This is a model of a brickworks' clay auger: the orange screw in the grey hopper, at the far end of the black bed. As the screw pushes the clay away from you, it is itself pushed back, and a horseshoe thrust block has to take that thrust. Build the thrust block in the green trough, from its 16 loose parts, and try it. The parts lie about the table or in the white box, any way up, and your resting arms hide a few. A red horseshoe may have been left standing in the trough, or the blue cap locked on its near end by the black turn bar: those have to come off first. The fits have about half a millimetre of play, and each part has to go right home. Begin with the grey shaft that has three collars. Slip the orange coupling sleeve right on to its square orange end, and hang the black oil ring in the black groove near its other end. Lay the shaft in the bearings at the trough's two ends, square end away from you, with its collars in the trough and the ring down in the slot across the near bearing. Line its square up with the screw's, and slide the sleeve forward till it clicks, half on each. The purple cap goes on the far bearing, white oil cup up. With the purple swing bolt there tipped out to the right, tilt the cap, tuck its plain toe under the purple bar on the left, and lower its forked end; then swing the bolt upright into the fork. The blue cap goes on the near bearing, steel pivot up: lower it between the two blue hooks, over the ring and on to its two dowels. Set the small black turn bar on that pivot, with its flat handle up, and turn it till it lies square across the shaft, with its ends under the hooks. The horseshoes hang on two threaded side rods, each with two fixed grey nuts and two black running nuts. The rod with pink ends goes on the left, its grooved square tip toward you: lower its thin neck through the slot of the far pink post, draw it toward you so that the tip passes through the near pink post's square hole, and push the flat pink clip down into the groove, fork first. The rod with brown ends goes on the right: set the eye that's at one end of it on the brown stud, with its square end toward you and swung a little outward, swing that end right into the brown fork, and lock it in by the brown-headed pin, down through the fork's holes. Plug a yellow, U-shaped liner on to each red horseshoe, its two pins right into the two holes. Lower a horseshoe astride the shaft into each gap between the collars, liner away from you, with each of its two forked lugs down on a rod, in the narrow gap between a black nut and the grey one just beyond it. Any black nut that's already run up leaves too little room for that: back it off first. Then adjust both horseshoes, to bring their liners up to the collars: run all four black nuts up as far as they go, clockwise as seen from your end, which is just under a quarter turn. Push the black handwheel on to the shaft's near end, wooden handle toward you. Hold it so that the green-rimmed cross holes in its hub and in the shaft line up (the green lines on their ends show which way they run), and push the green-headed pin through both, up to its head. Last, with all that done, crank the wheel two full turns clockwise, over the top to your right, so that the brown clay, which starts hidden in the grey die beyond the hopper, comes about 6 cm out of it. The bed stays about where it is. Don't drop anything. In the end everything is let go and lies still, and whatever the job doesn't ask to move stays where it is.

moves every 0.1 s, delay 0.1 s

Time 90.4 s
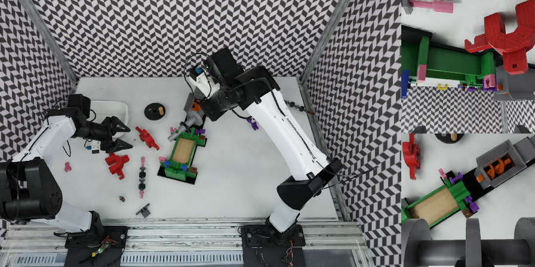C559 R504645362470587540567490573010 L435685358570569519474500597066

R476544491487473495491
R471544491488475497491
R471543492489479498491
R470542494490482499491
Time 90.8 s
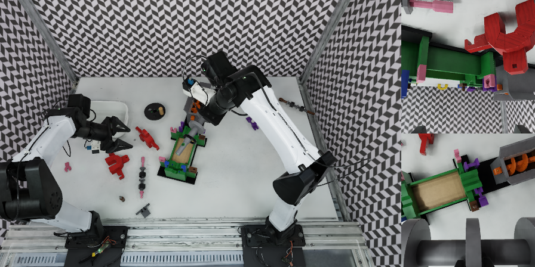C559 R501655360470591527548490587010 L435685358570569519474500597066

R468541494490484500491
R468541494490485501491
R468541495491487501491
R469541494491488501491
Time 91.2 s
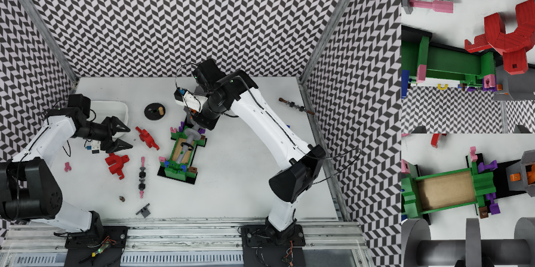C559 R496663360469593522538491592010 L435685358570569519474500597066

R468540494491489501491
R469539494491489501491
R474533494491491501491
R477532493491493501491
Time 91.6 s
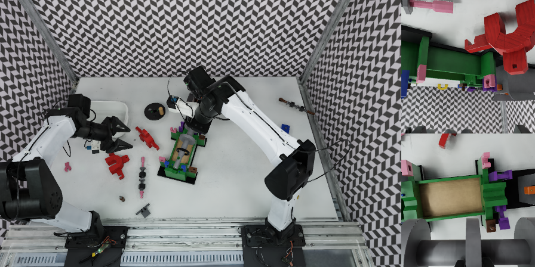C559 R491669360469593519532491594010 L435685358570569519474500597066

R478530492491494501491
R478531491490494501491
R479531491490494501491
R481530492490495500491
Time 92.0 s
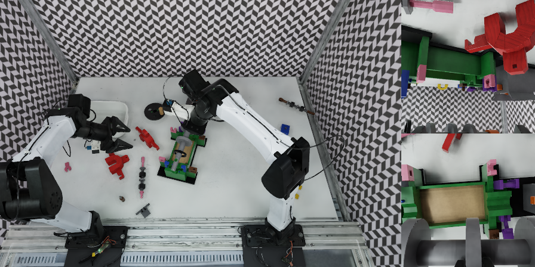C559 R488672360469593519529491595010 L435685358570569519474500597066

R483528492490496500491
R483528492491496500491
R483527492491496499491
R484526492492496499491
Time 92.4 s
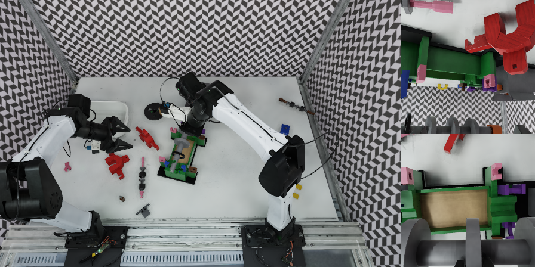C559 R486675361469594518528491596010 L435685358570569519474500597066

R487525492491497499491
R489522493492498500491
R491520493492498500491
R491520493492498499491
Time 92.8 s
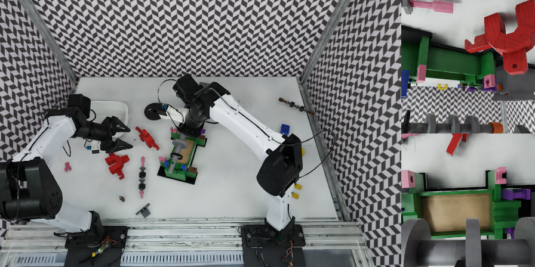C559 R485676361469594517527491596010 L435685358570569519474500597066

R492520492492498499491
R492520492492498499491
R493518492492498500491
R494512492494498500491
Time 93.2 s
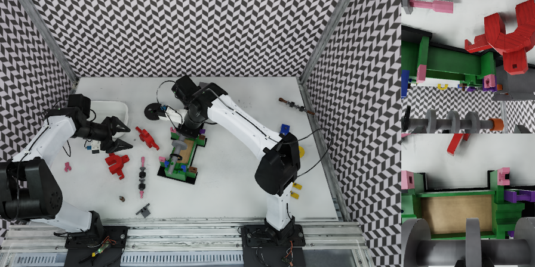C559 R484680360471595514526494596010 L435685358570569519474500597066

R497505493496499501491
R498501495
R500500497
hold
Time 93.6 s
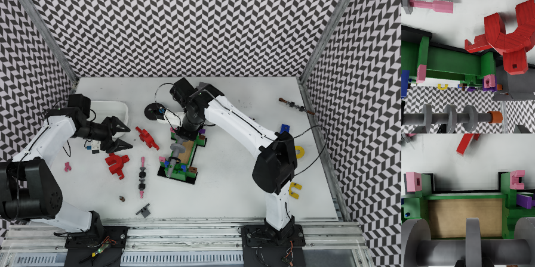C559 R482681359469595510525498597010 L435685358570569519474500597066

hold
R502499500
R502499500
R502499500
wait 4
L489500498499500500500
L477500496
L469500493
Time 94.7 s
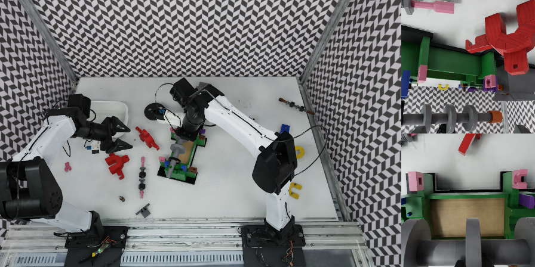C559 R482681358470595510525498597010 L432685358570569519473501596066

L466499490
L469499486499502500500
L470499484499503500500
L475497483501505502500
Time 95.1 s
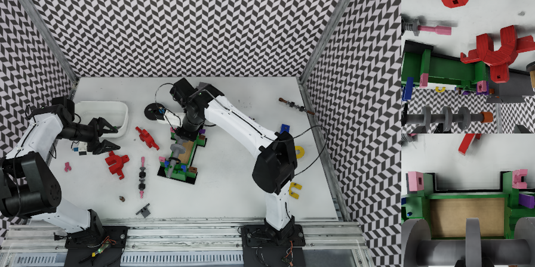C559 R482681358470595510525498597010 L422685357569570520472500596066

L480494482503508503500
L493494480508513508500
L502495480511516511500
L508495479514518514500
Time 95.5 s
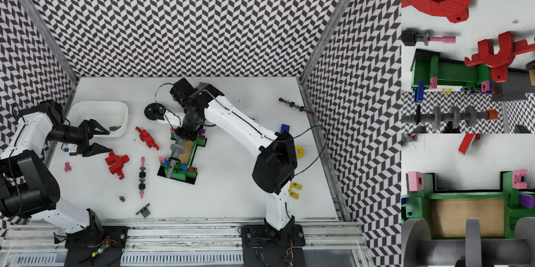C559 R482681358470595510525498597010 L417684354568571519480493598066

L512495478515519516500
L513497479515519517500
L512499481516519517500
L512500484516518517500
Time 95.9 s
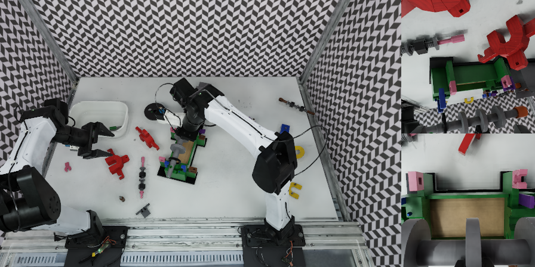C559 R482681358470595510525498597010 L424681347560578517505475597066

L511500487517517517500
L512499489517517518500
L512499490518516518500
L512499492518516517500
